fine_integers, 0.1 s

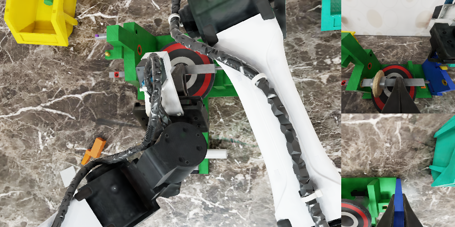R 484 -121 89, 23 -2 -97, 3 -100 2, 14. L 402 -10 114, 88 1 -47, 2 -100 0, 0. Camera 299 -189 692, 7 32 -95, 3 -95 -32
48426,-12051,8854,31009,483,3638,1395,40241,-957,11407,-26860,-239,-16199,0

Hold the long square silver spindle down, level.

48641,-11429,9695,31130,467,3921,0,40240,-956,11405,-26860,-238,-16198,0
